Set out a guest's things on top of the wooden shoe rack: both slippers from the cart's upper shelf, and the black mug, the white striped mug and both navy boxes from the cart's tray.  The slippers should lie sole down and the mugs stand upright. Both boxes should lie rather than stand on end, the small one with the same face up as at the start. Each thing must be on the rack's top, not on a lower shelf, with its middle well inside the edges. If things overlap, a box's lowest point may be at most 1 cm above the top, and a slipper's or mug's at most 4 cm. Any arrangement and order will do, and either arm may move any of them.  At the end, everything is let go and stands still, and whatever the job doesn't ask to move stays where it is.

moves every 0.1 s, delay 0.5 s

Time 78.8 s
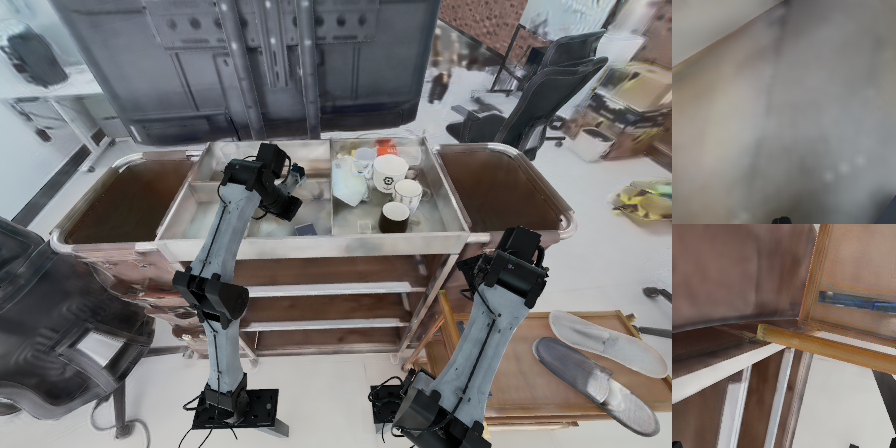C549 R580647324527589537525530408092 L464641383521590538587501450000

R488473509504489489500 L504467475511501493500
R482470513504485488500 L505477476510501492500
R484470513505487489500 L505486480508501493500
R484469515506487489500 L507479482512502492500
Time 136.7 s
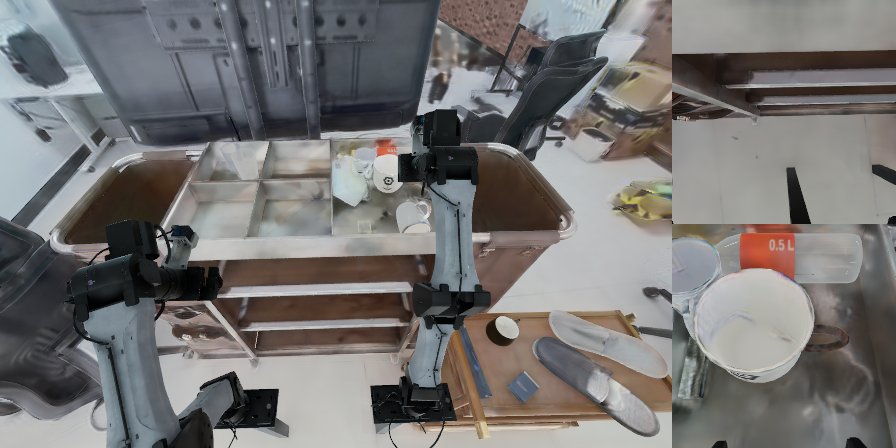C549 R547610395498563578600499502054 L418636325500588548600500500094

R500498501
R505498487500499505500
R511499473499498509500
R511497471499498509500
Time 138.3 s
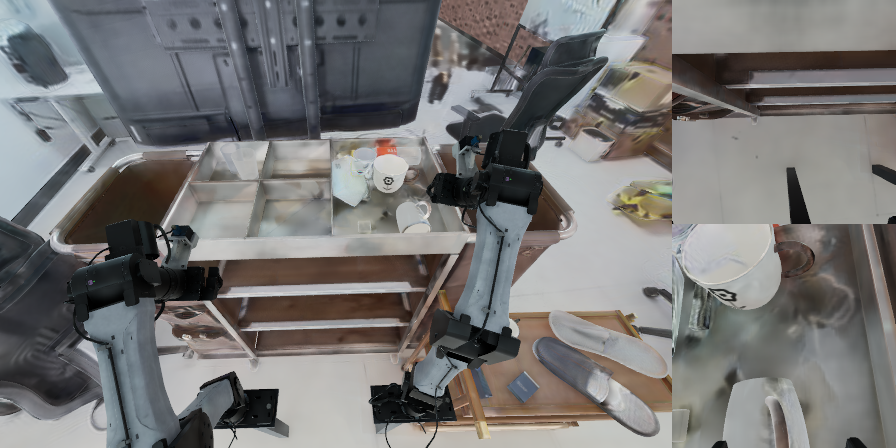C549 R560612372480566573596527502054 L418636325500588548600500500094

R491496484501495504500
R492495484501496504500
R493495484501496504500
R493495485502497503500
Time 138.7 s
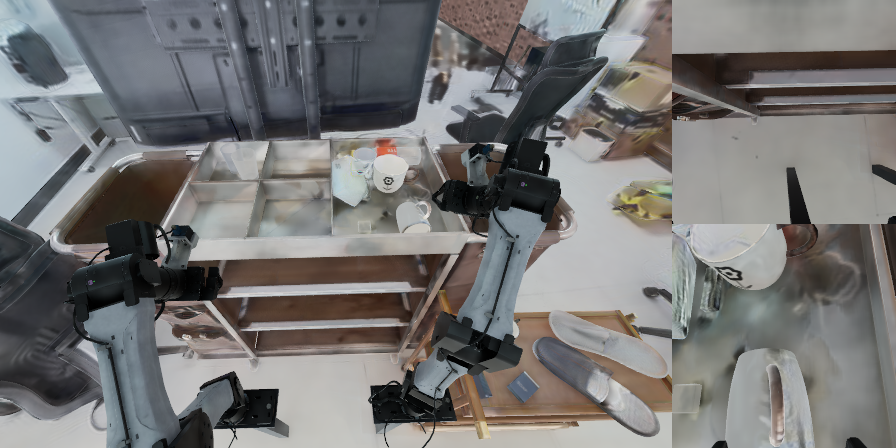C549 R562613366474565571594534503053 L418636325500588548600500500094

R492494487502497502500
R490494489502497502500
R491494491502497502500
R492495492502497501500
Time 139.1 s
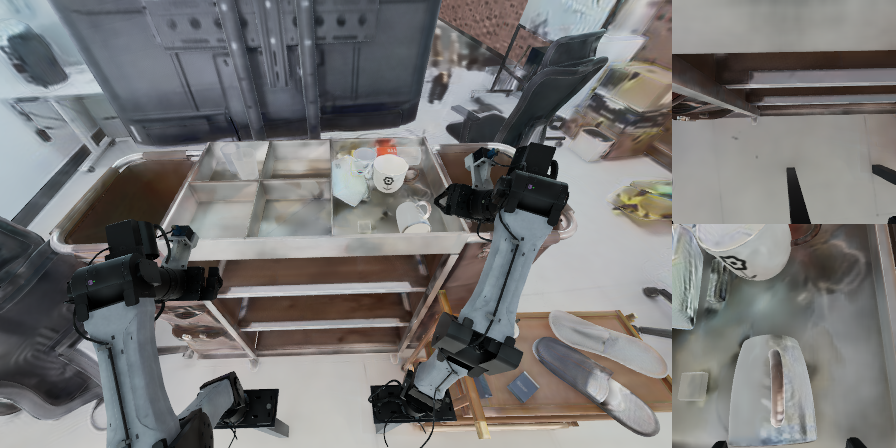C549 R562613364471565570593537504053 L418636325500588548600500500094

R492495492502497501500
R492495493502498501500
R493495493
R495497495
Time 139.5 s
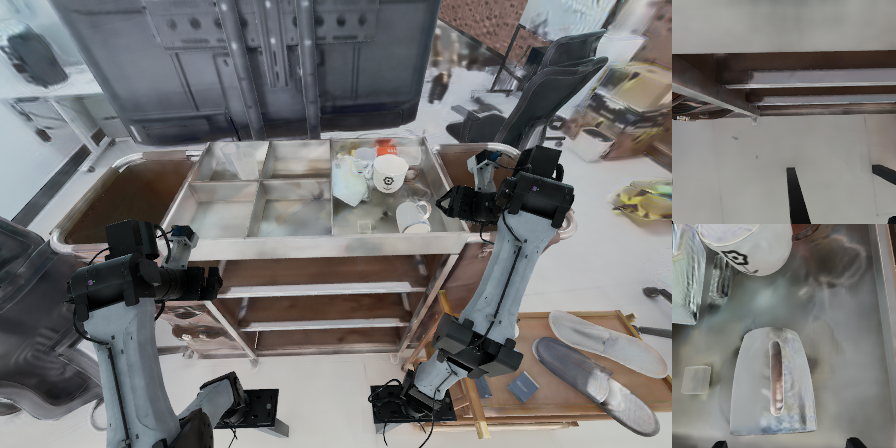C549 R562613363469565570592538505053 L418636325500588548600500500094

R498499498
hold
R501503502
R501503502
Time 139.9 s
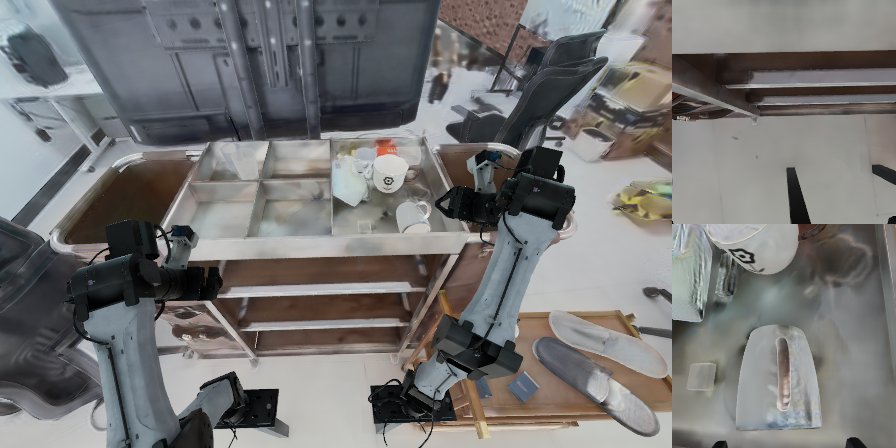C549 R561612361468564570592538507053 L418636325500588548600500500094

R501502502
R501500502
hold
hold
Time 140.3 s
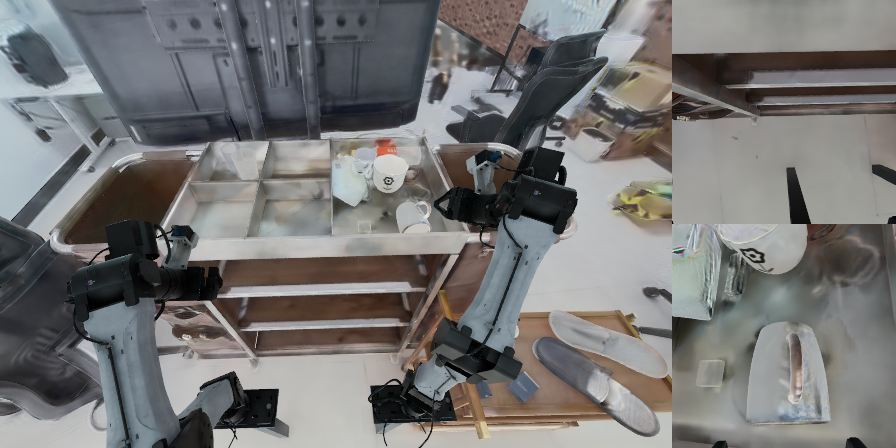C549 R560611360467563571592539508053 L418636325500588548600500500094

hold
hold
hold
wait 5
R499509512502501502490
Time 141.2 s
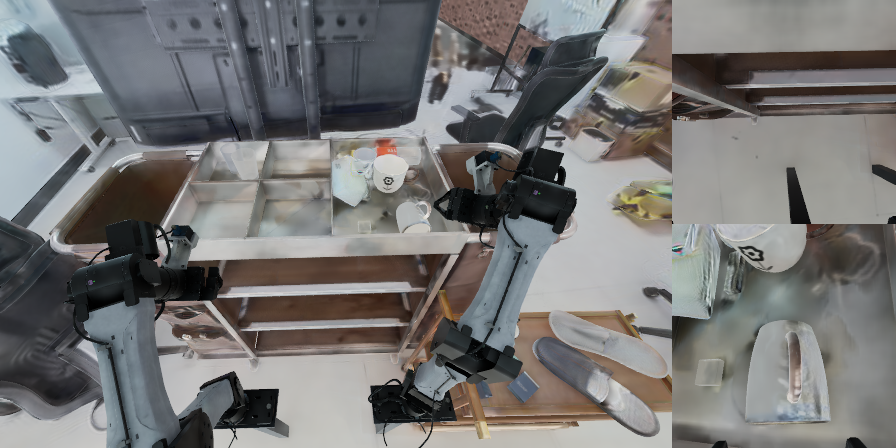C549 R560612360467563570592539508053 L418636325500588548600500500094

R497517524504503505490
R497520528504503506494
R493513529507503504495
R493505527510503501495
R491504522509502500500
R494499517508502499500
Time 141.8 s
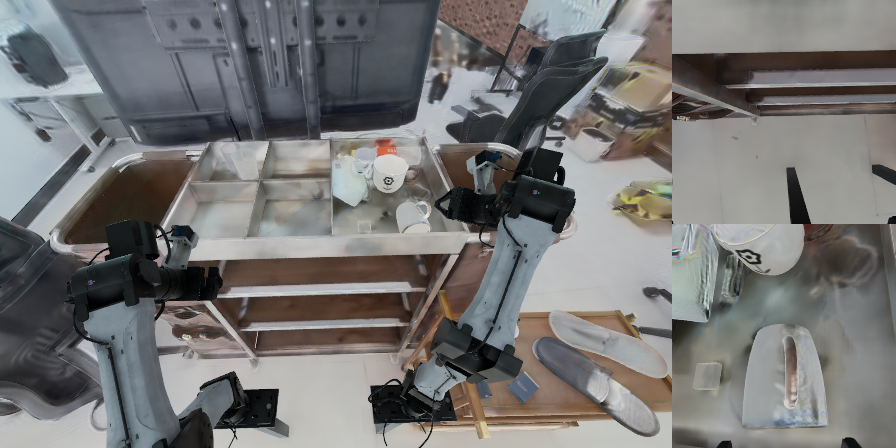C549 R560616363466563570591542506045 L418636325500588548600500500094

R496498514507502498500
R496499511505502498500
R495501509504502498500
R496500507504501498500
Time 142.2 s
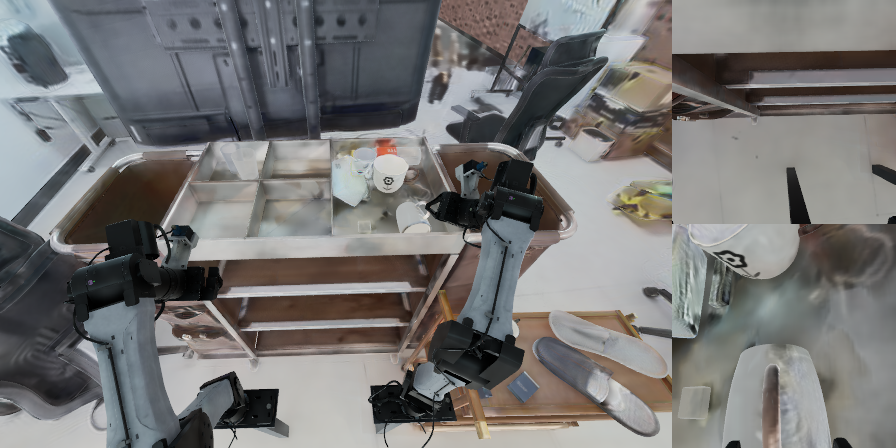C549 R558624371464560571588547505042 L418636325500588548600500500094

R497499505503501498500
R497499504503501498494
R496500505503501498494
R496503505502501498500
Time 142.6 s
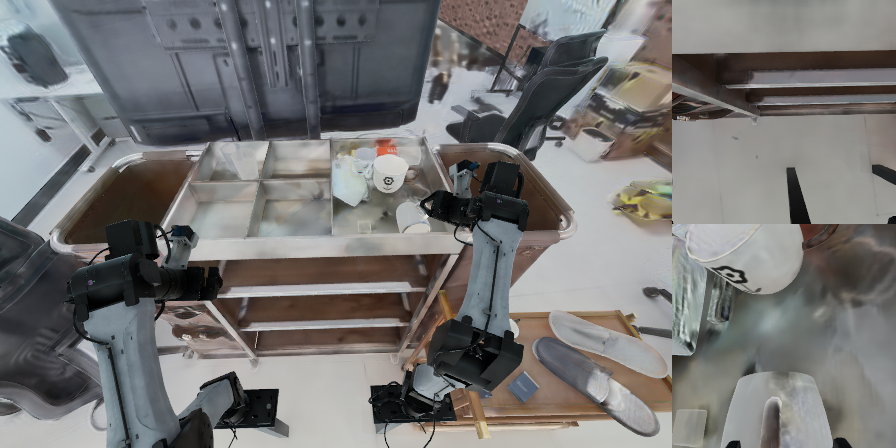C549 R556626376464558573588547506042 L418636325500588548600500500094

R497501503
R498499502502501498500
R499498500
hold
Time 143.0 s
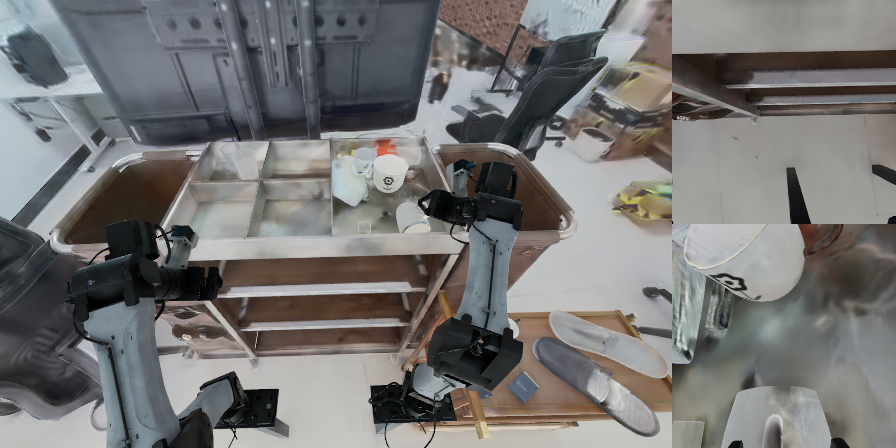C549 R556627378465557574588547506038 L418636325500588548600500500094

R498500499
R498500499
R498498498501500499462
R499496498502500499462
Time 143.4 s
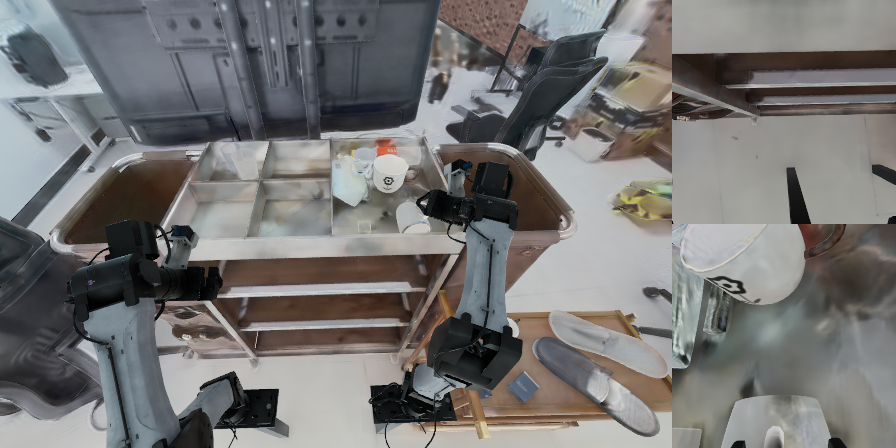C549 R555627379465557575588547506038 L418636325500588548600500500094

R500495498502500499484
R500497499501500499492
R500497499501500499492
R500497499501500499492
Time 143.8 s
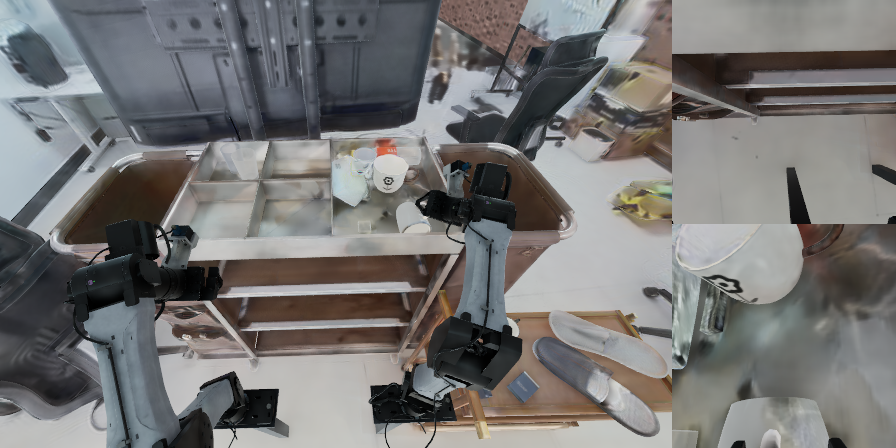C549 R555628379465557574588547505016 L418636325500588548600500500094

R500497499
R499497500
R499497500
R499497500
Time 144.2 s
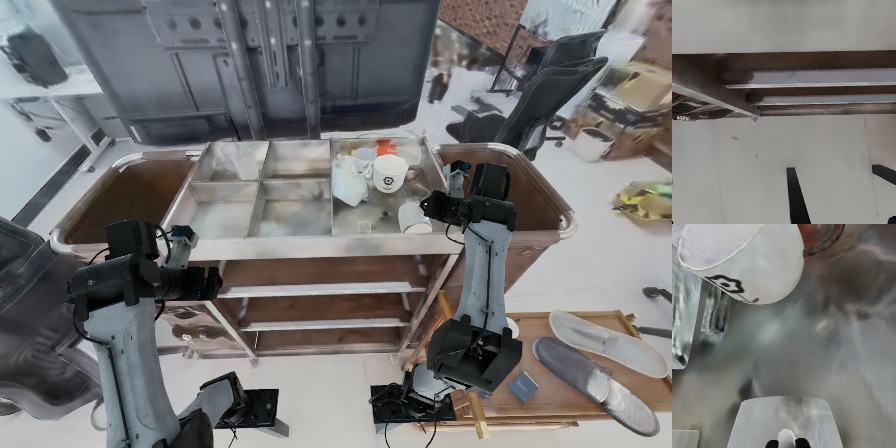C549 R555628379466557575589546505009 L418636325500588548600500500094

R499497500
R499497500
R499498500
R499498500
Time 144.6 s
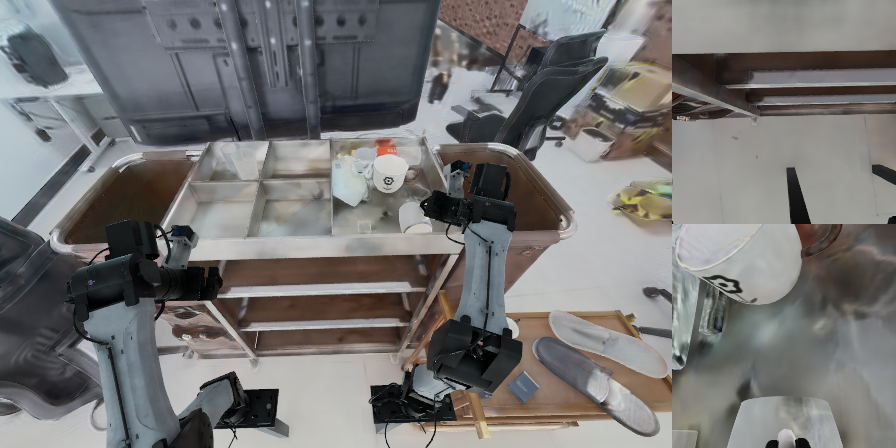C549 R555627379467557575589545505009 L418636325500588548600500500094

R499498500
R499498500
R499498500
R499498500
R499498500
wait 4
R500490502
R500481503
R500466504501499494492
R502460506501500487492
R503463504499500482492
R505470499497502479492
R508478492496503479492
R510485487495504479492
R514498483494505486492
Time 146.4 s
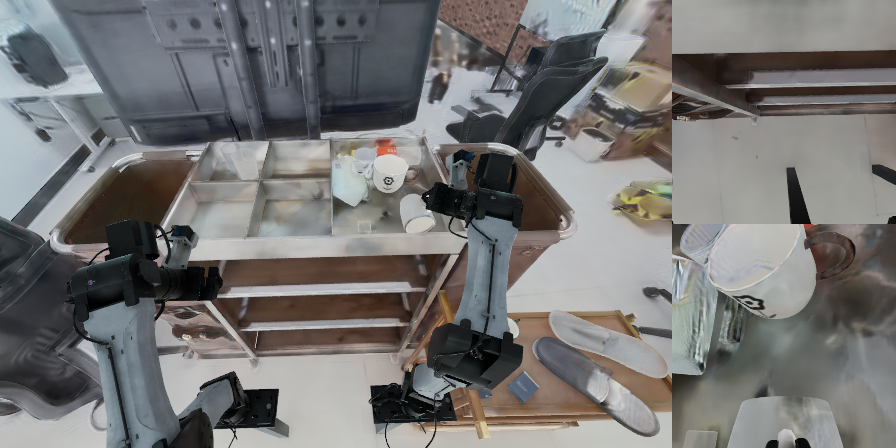C549 R554614379469554578591539509009 L418636325500588548600500500094

R516508483493505492492
R517516486492505497492
R516512488494505498492
R515504489498505498492
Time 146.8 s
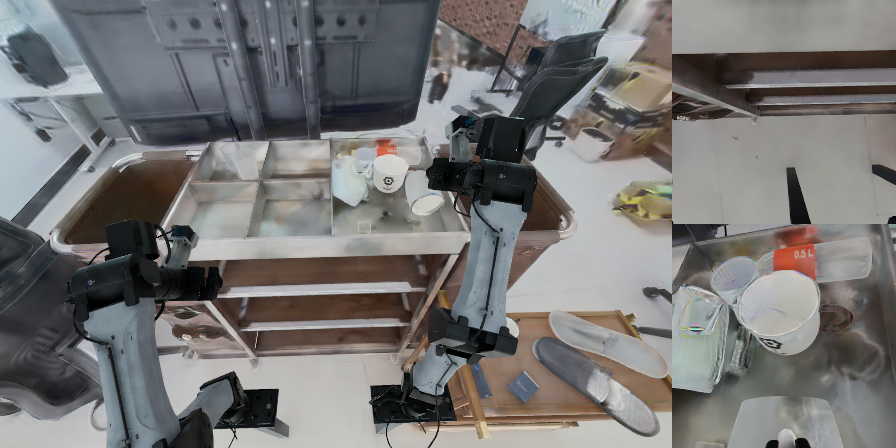C549 R553597377480553582598519512009 L418636325500588548600500500094

R512500490500504498492
R511498492500503498492
R511498494501503498492
R511499496500503499492
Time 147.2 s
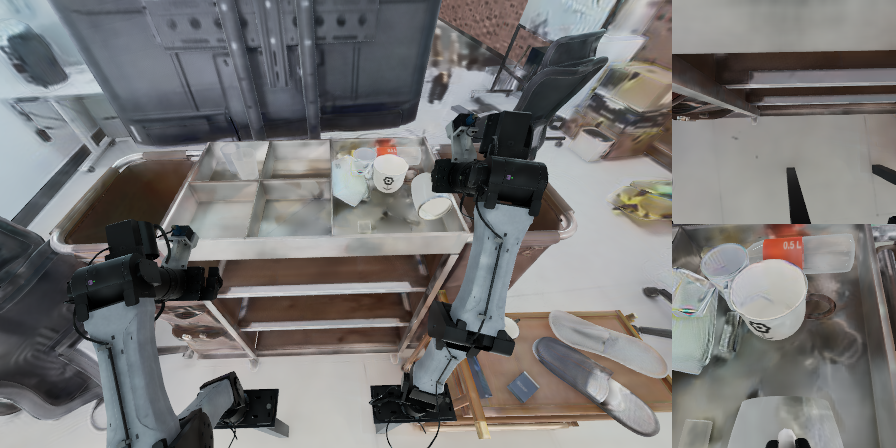C549 R555598372484558580599514509009 L418636325500588548600500500094

R509500497
R507500499
R506500500
R505499501
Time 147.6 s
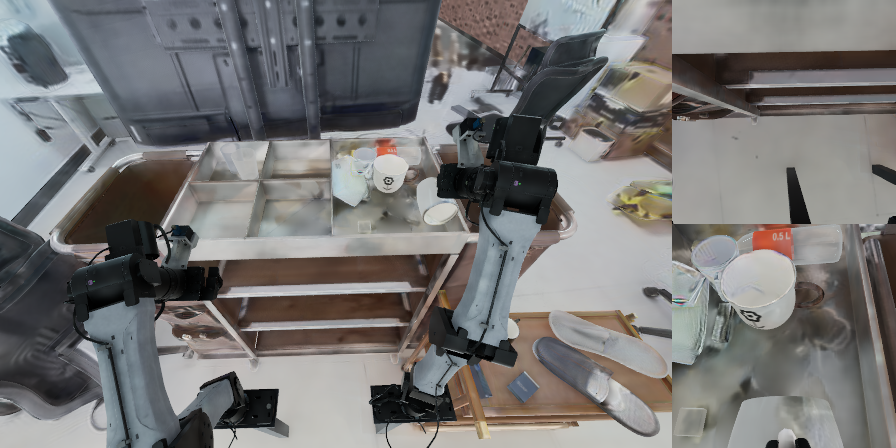C549 R557597368487558580599513507009 L418636325500588548600500500094

R505499501
R505499502
R505499502
R504499502
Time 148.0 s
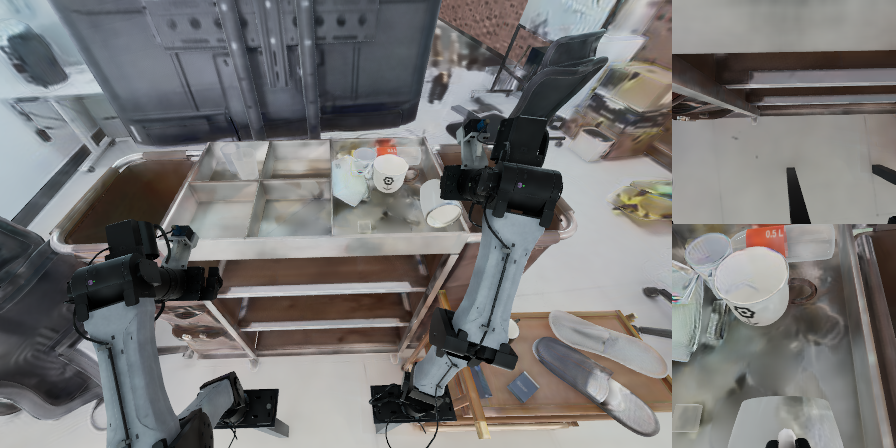C549 R558597367488559580599513505009 L418636325500588548600500500094

R503500502
R502500502
R501500502
R501501503
R500501503
R500502503
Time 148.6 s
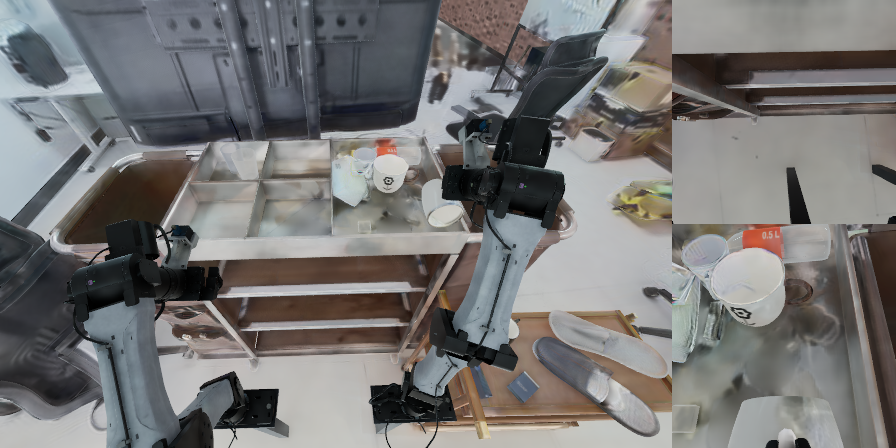C549 R559597366489558580599512505009 L418636325500588548600500500094

R501502503
R501502503
R501502503
R501502503
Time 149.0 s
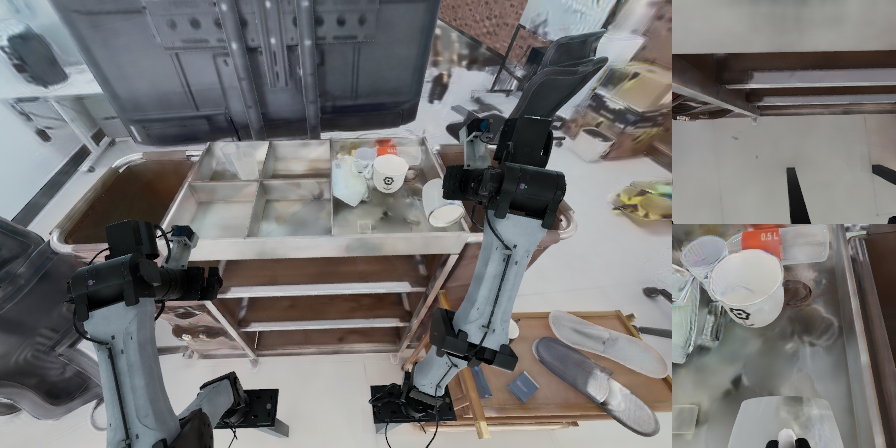C549 R559597366489558581599512505009 L418636325500588548600500500094

R501502502
R500501502
hold
hold
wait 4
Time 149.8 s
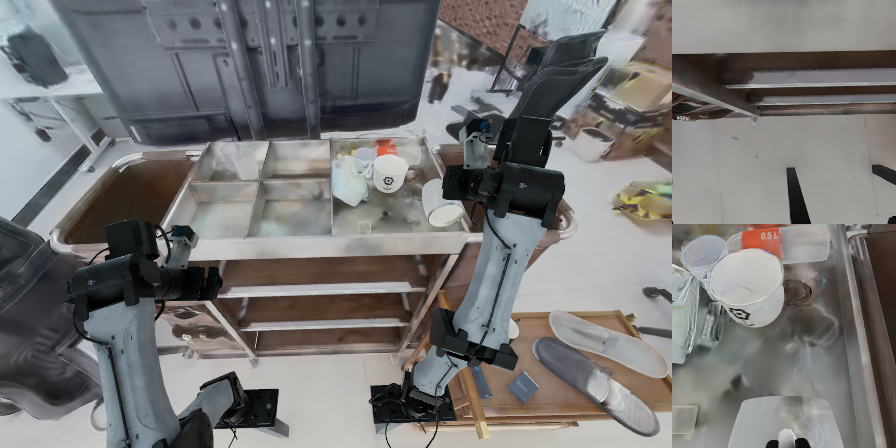C549 R559598367489559580599513505009 L418636325500588548600500500094

R500498499
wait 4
R507493488503505500492
R514486477505509500492
R519478466508513501492
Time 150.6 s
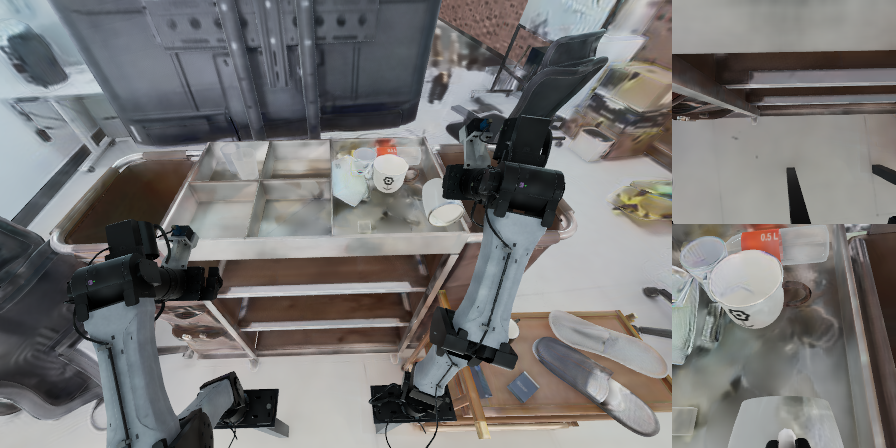C549 R559597367489558581599512505009 L418636325500588548600500500094

R513477470508510500492
R512481467507513501492
R515488467505515503492
R517494472503515504492
R522502471500519505492
R523510470496520506492
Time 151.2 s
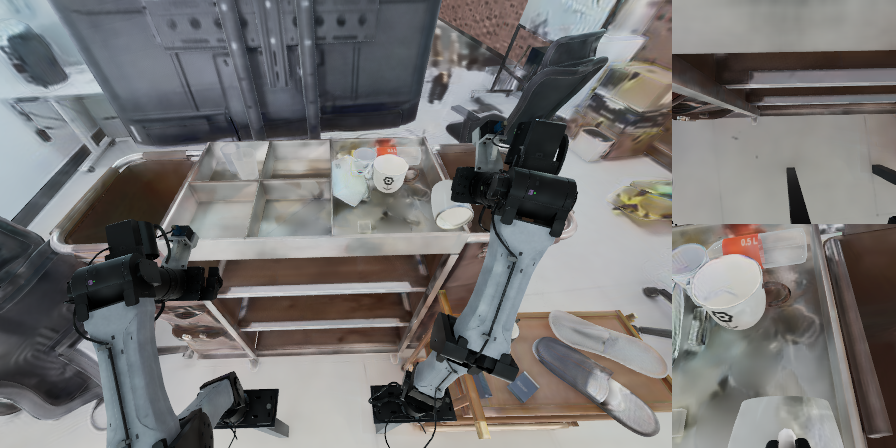C549 R565593360498554584599512494009 L418636325500588548600500500094

R519513475495517506492
R520519474493518507492
R519528471491519509492
R515525474492516508492
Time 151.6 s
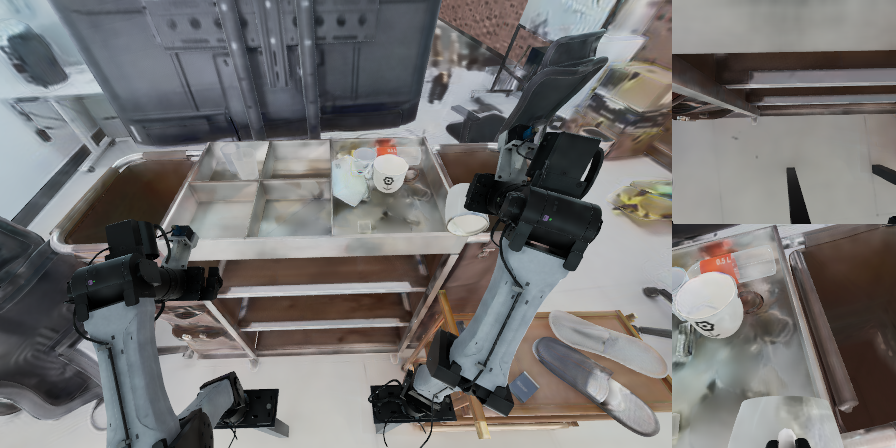C549 R569590351508551586597516482009 L418636325500588548600500500094

R517526472491519509492
R517527472492520510492
R521534469491523512492
R523537468490525514492
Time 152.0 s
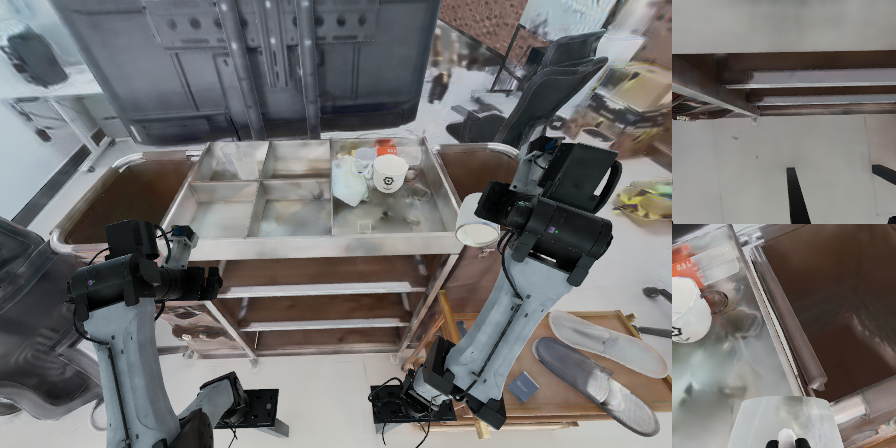C549 R576594345519556581591520465009 L418636325500588548600500500094

R521536470491525514492
R521536472491525515492
R519538472492525516492
R517538472492525516492
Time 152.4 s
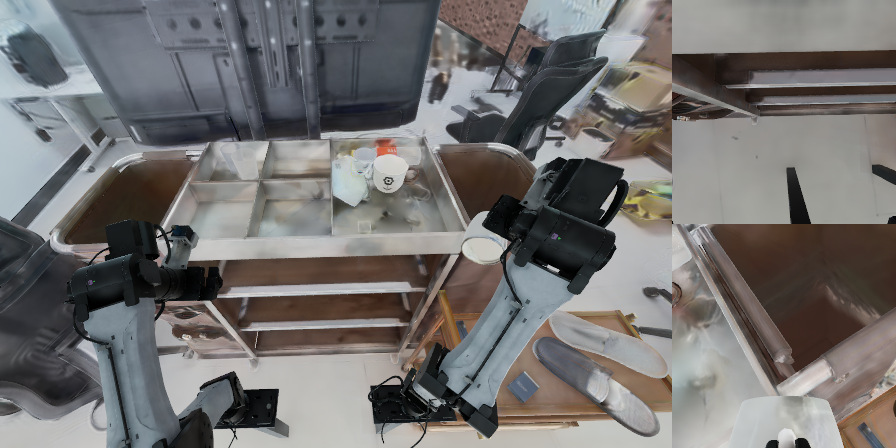C549 R583602338527564572581525447009 L418636325500588548600500500094

R515539472492525517492
R513538473493525517492
R512538473494525517492
R511540474494524518492
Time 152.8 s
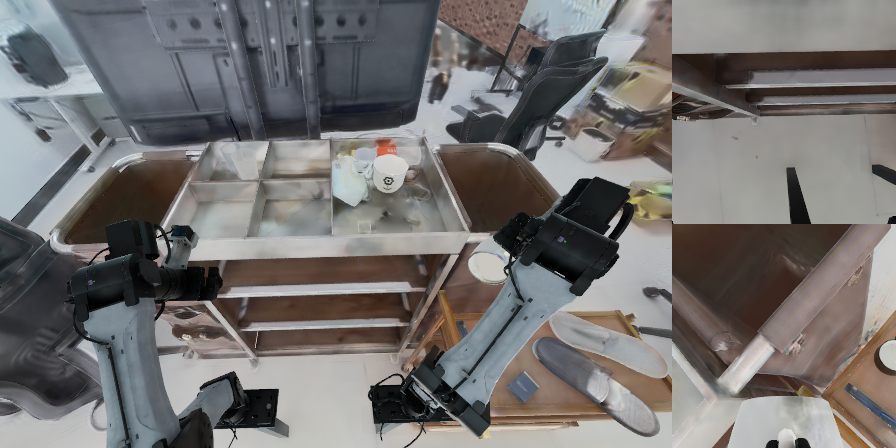C549 R591612331533573559562530428009 L418636325500588548600500500094

R510539476495524519492
R510538477496524519492
R510539479496524520492
R508540479496523520492
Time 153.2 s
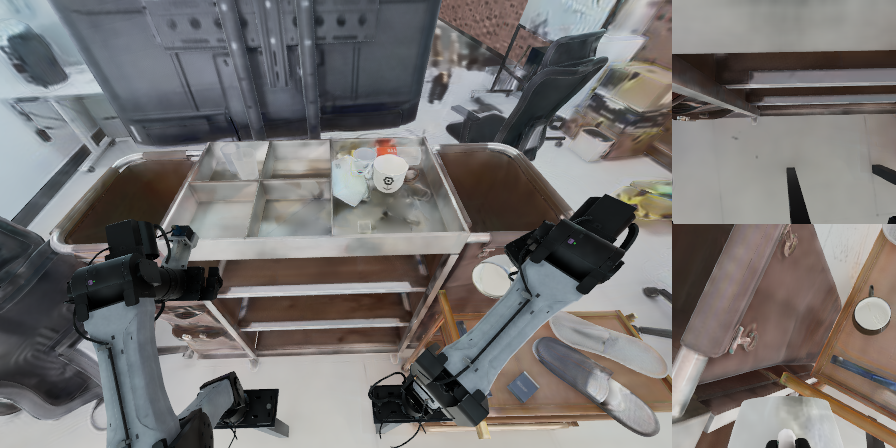C549 R597623325533582547538534414009 L418636325500588548600500500094

R506539480497523521492
R504539480498523521492
R502538481500523522492
R500539483501523523492
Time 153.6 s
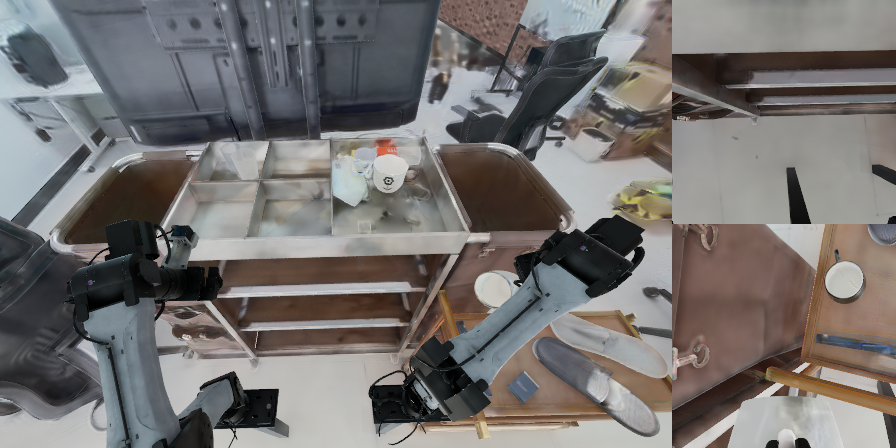C549 R601634319529588537512535407009 L418636325500588548600500500094

R498538484502523523492
R497538485503523523492
R495537485504523523492
R495537486505523523492
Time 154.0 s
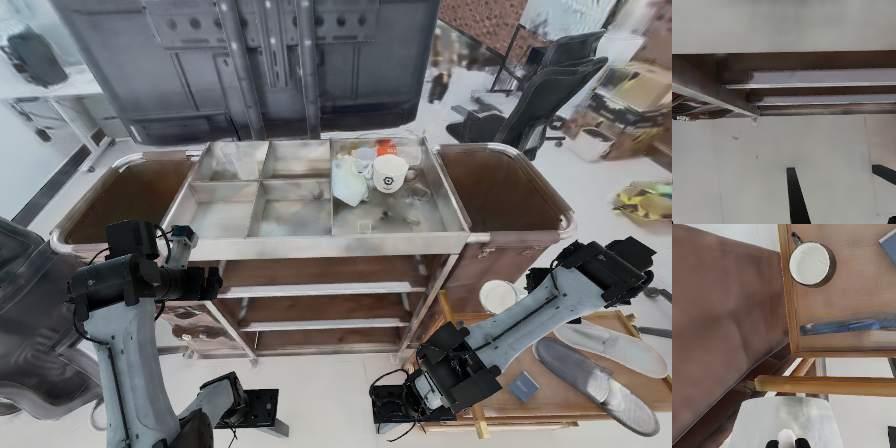C549 R607644314523593530484534407009 L418636325500588548600500500094

R494537487506522523492
R493537488507522524492
R492538489508523524492
R492538490509523523492
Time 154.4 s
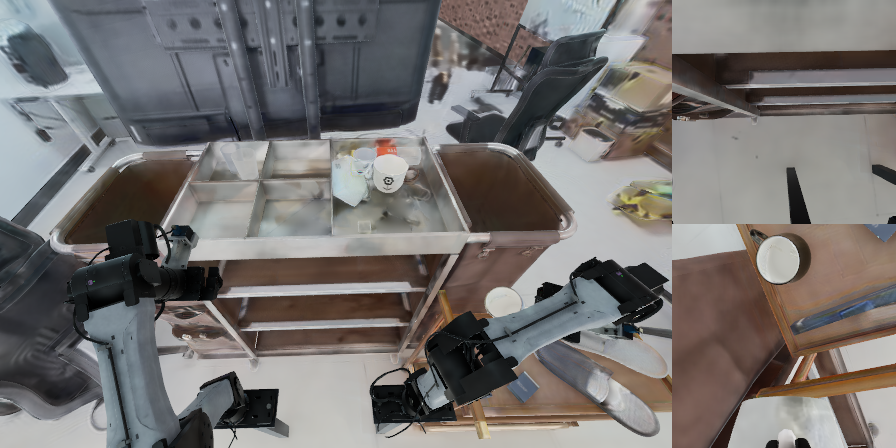C549 R611654309515595529458532415009 L418636325500588548600500500094

R491539491509523523492
R491539492510523523492
R492541493511523523492
R491543494512523523492
